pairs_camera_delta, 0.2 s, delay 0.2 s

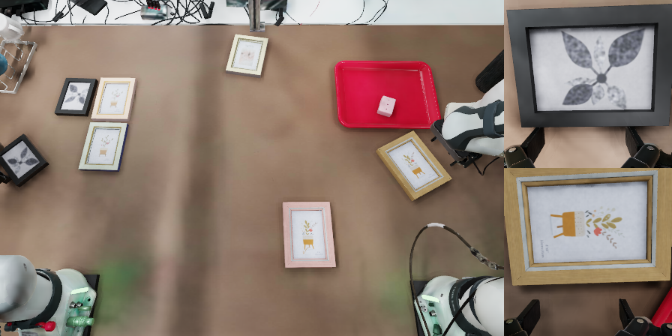R 598 -50 1009, 3 37 93, -45 -82 34, 89. L -818 11 1054, 3 37 93, 71 65 -28, 89. Camera 973, -3 -36 -93

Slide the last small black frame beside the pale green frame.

R: position x=+0 y=+0 z=+0 grip=+1 | L: position x=+20 y=-29 z=+11 rotation rx=+0.0 ry=+3.5 rz=+8.7
